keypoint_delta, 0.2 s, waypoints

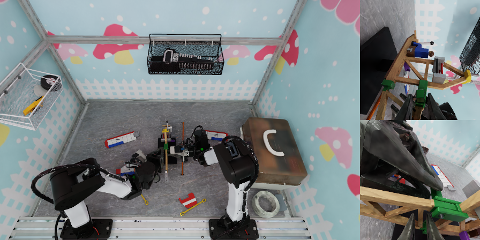R -49 800 433, -97 23 4, -5 -38 92, 16. L -83 769 428, 31 19 93, -2 -98 20, 22. Camera 883, 1 78 63, 100 -1 0

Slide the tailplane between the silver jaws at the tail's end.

R500500501500498501500503494 L498500500495495503495504502
